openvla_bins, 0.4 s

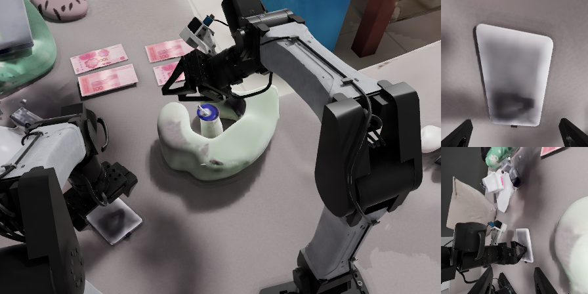R -83 -101 670, -84 31 45, 51 13 85, 47. L -231 125 730, 0 58 81, 66 -61 44, 95. Camera 721, 0 -58 -82

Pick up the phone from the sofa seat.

128 128 128 128 128 128 125 128 132 134 128 128 128 255
